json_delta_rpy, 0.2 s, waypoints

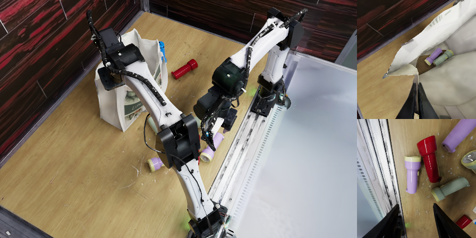R 111 -5 117, 2 3 -100, 100 1 2, 64. L 452 66 252, 48 -25 -84, -55 -84 -7, 3. Camera -17 518 969, 25 -48 -84, -89 -46 0

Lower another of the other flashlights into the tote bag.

{"right": {"position": {"x": -7.7, "y": -1.5, "z": -18.1}, "rotation": {"roll": -1.0, "pitch": 0.6, "yaw": -4.0}}, "left": {"position": {"x": -5.8, "y": 1.0, "z": -7.8}, "rotation": {"roll": 0.5, "pitch": 2.0, "yaw": 0.0}, "grip": 0.00}}
